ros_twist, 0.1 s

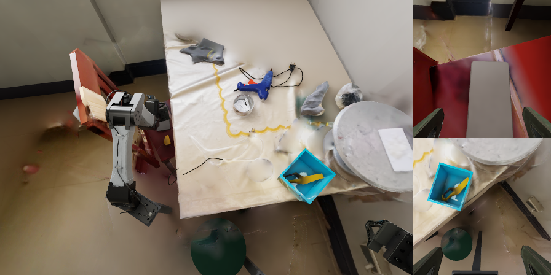R 271 -347 309, 47 1 -88, 1 -100 -1, 92. L 432 559 -177, 49 45 -75, 68 -73 1, 91. Camera 94 32 801, 33 19 -92, 50 -86 0

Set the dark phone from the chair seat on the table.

right_twist: {linear: {x: 0.000, y: 0.000, z: 0.000}, angular: {x: 0.00, y: 0.00, z: 0.00}}
right_gripper: {position: 0.092}
left_twist: {linear: {x: 0.023, y: -0.015, z: -0.045}, angular: {x: -0.20, y: -0.08, z: -0.08}}
left_gripper: {position: 0.091}
